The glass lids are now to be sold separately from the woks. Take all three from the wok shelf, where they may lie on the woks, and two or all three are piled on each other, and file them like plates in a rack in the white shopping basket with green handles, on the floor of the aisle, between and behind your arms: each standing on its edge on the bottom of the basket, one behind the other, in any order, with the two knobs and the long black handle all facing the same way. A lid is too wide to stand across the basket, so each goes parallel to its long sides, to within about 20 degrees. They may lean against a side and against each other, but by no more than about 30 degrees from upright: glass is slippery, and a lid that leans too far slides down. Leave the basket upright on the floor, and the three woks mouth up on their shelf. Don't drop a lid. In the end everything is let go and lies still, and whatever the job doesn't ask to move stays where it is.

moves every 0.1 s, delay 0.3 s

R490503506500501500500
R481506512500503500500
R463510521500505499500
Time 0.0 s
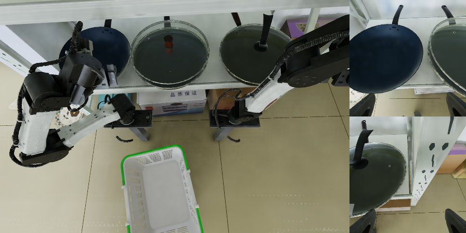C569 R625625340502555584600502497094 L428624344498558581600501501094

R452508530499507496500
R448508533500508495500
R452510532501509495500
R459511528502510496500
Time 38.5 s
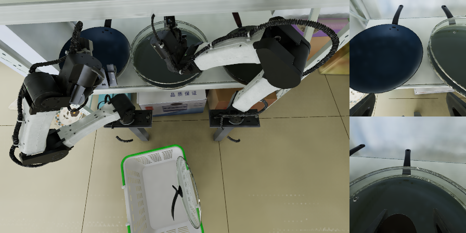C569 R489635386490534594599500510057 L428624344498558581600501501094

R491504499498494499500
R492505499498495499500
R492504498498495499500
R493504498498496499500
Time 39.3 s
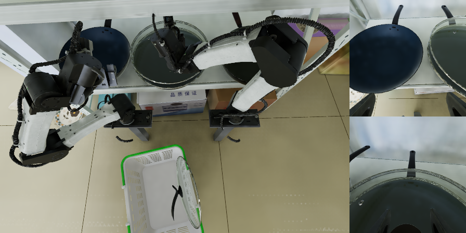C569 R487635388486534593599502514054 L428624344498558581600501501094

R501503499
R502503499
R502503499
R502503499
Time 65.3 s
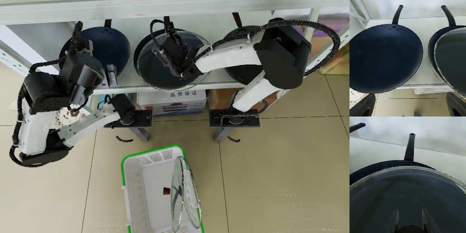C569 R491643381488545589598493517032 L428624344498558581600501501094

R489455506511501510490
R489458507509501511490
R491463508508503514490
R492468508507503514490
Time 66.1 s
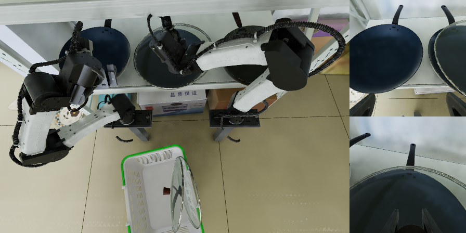C569 R489634382487539591598493517032 L428624344498558581600501501094

R496496502501501506490
R498499502500500504490
R498501501
R498502500
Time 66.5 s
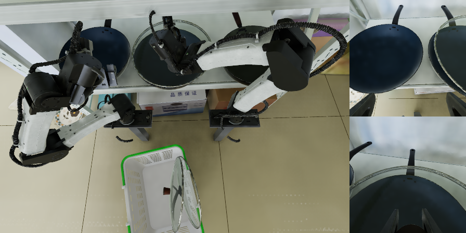C569 R488632382486536592599497516032 L428624344498558581600501501094

R498503499
R499503499
R499503499
R500500486500496500490
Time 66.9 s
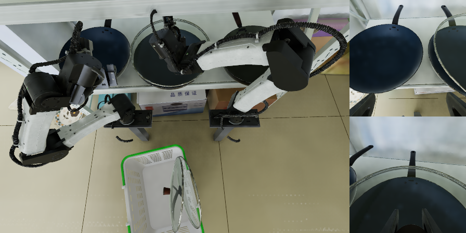C569 R488631383485535593599500515032 L428624344498558581600501501094

R501498474500493501490
R503494453501487503490
R507495438501483503490
R509499432501481500490
R511504435501481497490
R510509435502480494490
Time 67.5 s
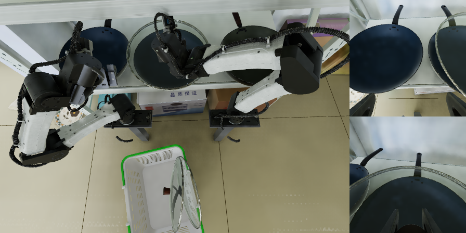C569 R486625371471530591596508528032 L428624344498558581600501501094

R510512433503478493490
R507514430504476491490
R505514430505475491490
R502516431506476490490
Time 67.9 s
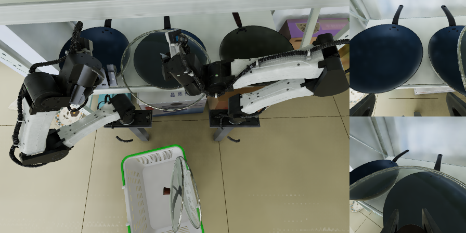C569 R485620350449525582586514549032 L428624344498558581600501501094

R500518432506477489490
R497519433506478489490
R496518435506480489490
R495515439506483490490
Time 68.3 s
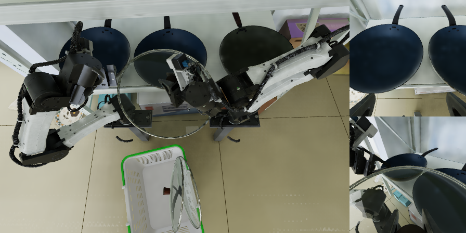C569 R484617324424522561565514575032 L428624344498558581600502501094

R495511440505485492490
R496513441504487493490
R497517441505487492490
R498523439504486491490
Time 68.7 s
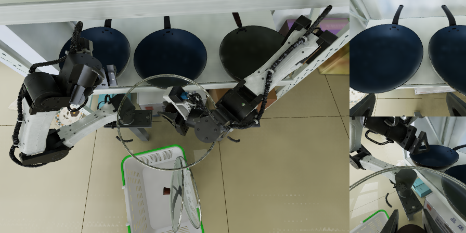C569 R482621297411527536539510591032 L428624344498558581600502501094

R498527436503486490490
R497533432501485489490
R497537429499484489490
R497542428497483487490
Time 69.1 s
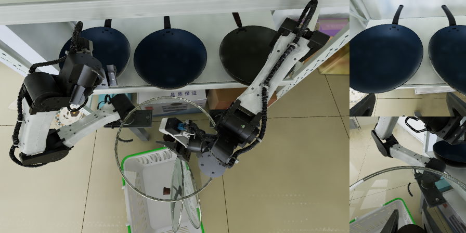C569 R480625276408532520524508597032 L428624344498558581600502501094

R498546428496483486490
R497548429494483485490
R497551430493483485490
R497553431492483483490
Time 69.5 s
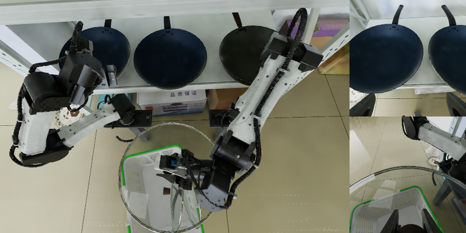C569 R479636253410543503508509599032 L428624344498558581600502501094

R496555431492482482490
R495556431490480480490
R494557432488479479490
R492556436487477477490
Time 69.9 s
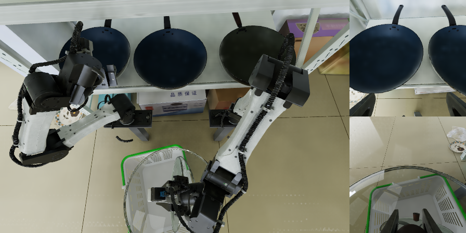C569 R477651233418556486494516599032 L428624344498558581600502501094

R488554442486476476490
R487547451486475475490
R489541458485473474490
R493531468484471473490
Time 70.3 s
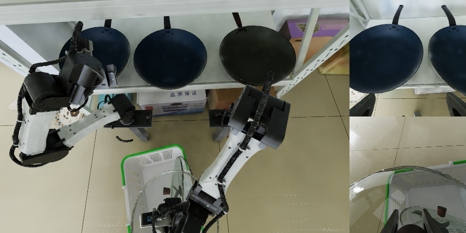C569 R473668214436568466482530594032 L428624344498558581600502501094

R497525476482469472490
R503516491482468471490
R510511503482468469490
R521502517482468466490
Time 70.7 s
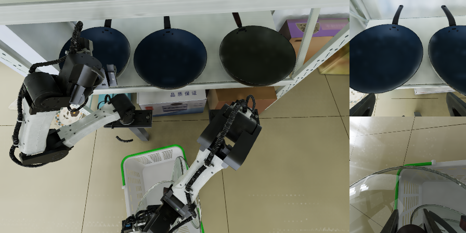C569 R463678206457573447476547585032 L428624344498558581600501501094

R529496525482467464490
R540488531481468463490
R548482533480470462490
R555480530480474463490
